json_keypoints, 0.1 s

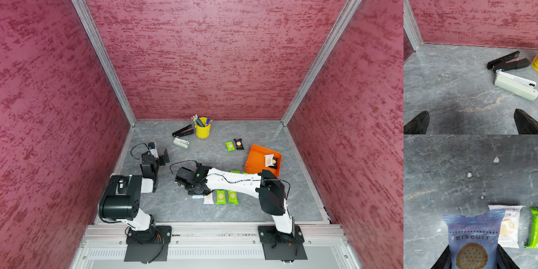R 185 80 83, 25 2 -97, 0 -100 -2, 41. L 397 315 115, 96 5 -28, 7 -100 5, 92. Camera -131 74 893, 64 -1 -77, -1 -100 1
{"right": {"points": [155.8, 76.7, 198.9, 185.2, 110.1, 83.4, 185.3, 48.9, 81.9]}, "left": {"points": [281.9, 308.6, 148.5, 400.7, 258.8, 117.7, 393.2, 370.2, 111.9]}}

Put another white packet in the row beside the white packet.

{"right": {"points": [146.5, 93.3, 166.7, 175.3, 121.2, 49.8, 176.0, 61.6, 50.9]}, "left": {"points": [281.9, 308.5, 148.5, 400.7, 258.8, 117.8, 393.1, 370.3, 111.9]}}
